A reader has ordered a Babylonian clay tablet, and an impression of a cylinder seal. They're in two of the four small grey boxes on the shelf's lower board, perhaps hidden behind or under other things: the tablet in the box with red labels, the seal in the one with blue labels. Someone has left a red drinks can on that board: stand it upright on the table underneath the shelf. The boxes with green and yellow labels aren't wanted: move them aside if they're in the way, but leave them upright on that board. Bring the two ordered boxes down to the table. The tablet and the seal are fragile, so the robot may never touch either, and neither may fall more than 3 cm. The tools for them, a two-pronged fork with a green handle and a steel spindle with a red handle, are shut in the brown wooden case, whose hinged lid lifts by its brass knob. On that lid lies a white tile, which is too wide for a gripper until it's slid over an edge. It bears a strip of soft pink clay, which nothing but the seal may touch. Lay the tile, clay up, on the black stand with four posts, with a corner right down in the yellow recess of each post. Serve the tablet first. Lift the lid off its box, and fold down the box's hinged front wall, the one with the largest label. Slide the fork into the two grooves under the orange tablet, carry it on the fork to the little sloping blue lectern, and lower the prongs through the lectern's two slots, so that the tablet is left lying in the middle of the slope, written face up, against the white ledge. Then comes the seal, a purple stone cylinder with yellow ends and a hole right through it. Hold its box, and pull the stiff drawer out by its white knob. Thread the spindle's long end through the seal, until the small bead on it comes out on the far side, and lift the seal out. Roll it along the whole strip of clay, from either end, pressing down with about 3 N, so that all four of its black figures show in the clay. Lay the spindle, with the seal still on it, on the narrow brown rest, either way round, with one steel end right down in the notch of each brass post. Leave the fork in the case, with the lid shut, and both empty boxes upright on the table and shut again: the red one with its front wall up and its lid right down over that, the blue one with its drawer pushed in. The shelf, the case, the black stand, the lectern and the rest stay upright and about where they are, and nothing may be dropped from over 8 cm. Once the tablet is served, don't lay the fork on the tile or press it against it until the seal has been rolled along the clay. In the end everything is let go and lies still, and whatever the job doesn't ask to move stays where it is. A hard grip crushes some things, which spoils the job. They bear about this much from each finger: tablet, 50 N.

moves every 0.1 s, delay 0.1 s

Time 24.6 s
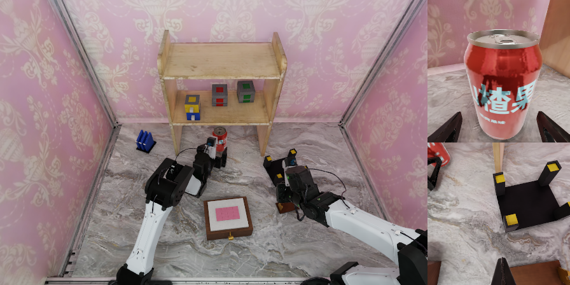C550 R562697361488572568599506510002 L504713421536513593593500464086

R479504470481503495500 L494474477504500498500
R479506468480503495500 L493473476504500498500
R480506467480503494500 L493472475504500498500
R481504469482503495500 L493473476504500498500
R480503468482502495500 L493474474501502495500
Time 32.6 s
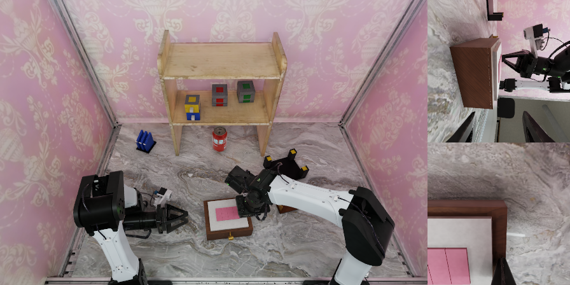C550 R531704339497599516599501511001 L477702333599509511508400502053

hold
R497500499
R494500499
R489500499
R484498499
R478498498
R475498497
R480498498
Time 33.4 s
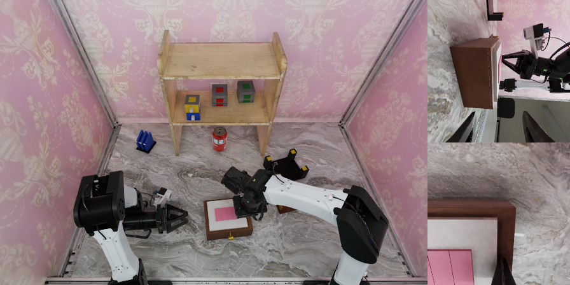C550 R528705339499599517599499512001 L477702333599509511508400502053

R480498498
R481498498
R480498498
R481498498500501503500
R481498497500501503500
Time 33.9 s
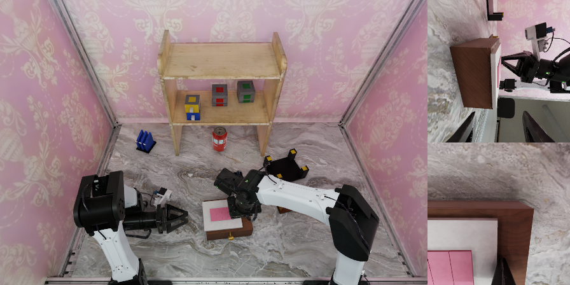C550 R524705339500599517599498512001 L477702333599509511508400502053

R481498497500501503500
R480498497
R483498498
R487498498
R489498498
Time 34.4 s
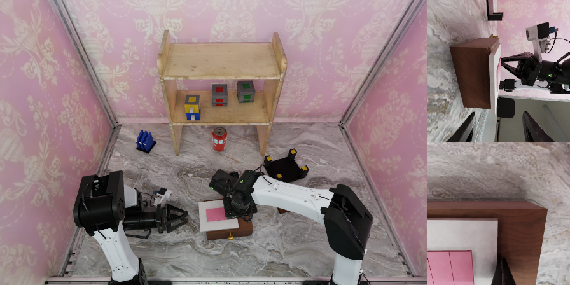C550 R521705339500599517599498512001 L477702333599509511508400502053

R489498498
R489498498
R490498498
R491498498
R494498499
R496498500
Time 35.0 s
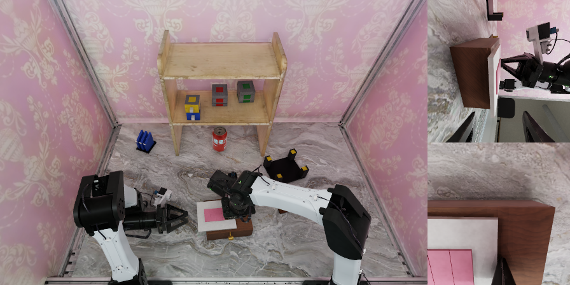C550 R519705338499599517599499511001 L477702333599509511508400501053

R498498501
R499498502
R500499502
R501499502
R501499502
R501499502
R501499502
R501499502
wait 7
R507493502 L503501502
R514487502 L505502503501501499500
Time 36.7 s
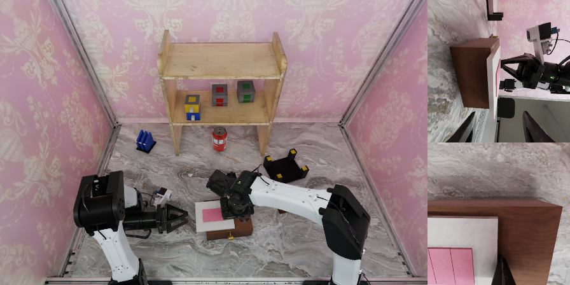C550 R518705338497599516599501511001 L477702333599509511508400502053

R518473501 L507502505
R521462500 L508503507
R518462498 L507501507
R516464496 L506499510
R517472494 L506499512502499498500
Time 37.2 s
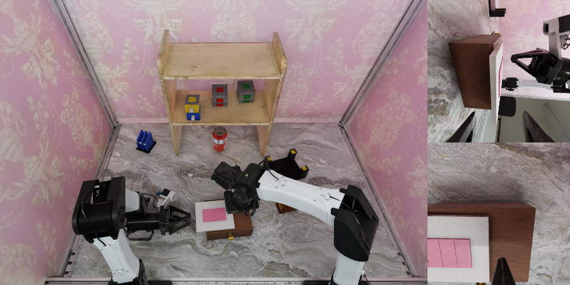C550 R521695340495598518599503511001 L480703332599510509510401502053

R517478494498499497500 L506499511502499497500
R515484494498499498500 L507498511502499497500
R512488494 L509496511502499497500
R510491493 L510495512503500497500
R508492494 L510493514504500497500
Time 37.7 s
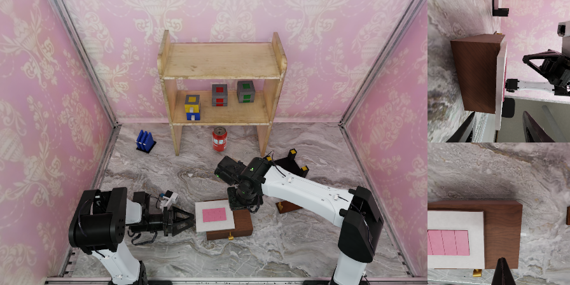C550 R524692340497599517599501511001 L483705331599511509510401506053

R507492494 L507491516505500498500
R507492495 L507491515506500498500
R506493495 L507493513506500499500
R504497496 L507496510505500499500
R503501497 L507496509504499500500
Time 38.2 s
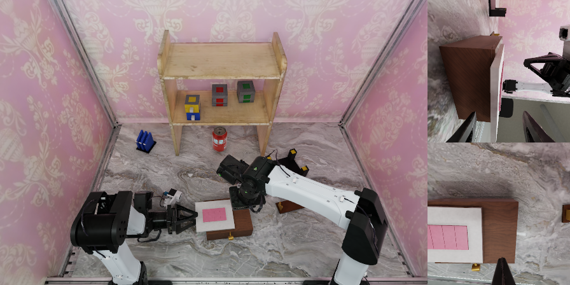C550 R525689339496598517599502511001 L486704333599509509508400505053

R501503498 L507496510505499500500
R500503499 L506496509506499500500
R500503499 L503496509505499500500
R500503499 L501496507505499500500
R500503499 L501497506505499500500
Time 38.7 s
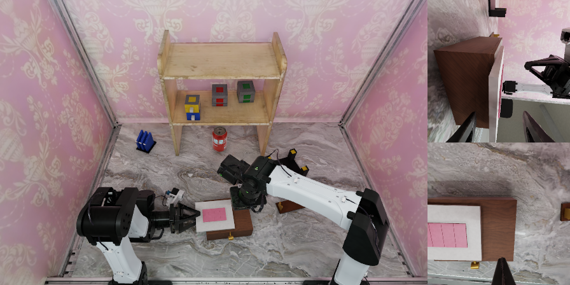C550 R526689339497599517599501512001 L488704334599509509508400505053

R500503500 L501497506505499500500
R500503500 L501498505505499500500
R500502500 L501498504504500500500
R500502500 L501498502504500500500
L500498502
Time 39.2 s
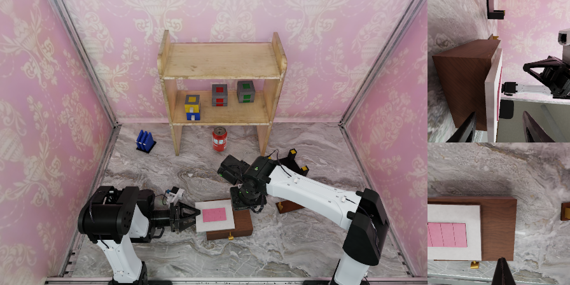C550 R526689339497599516599501512001 L488704335599508510508400503053

hold
hold
hold
L500501500500500500460
L500501500500500500460
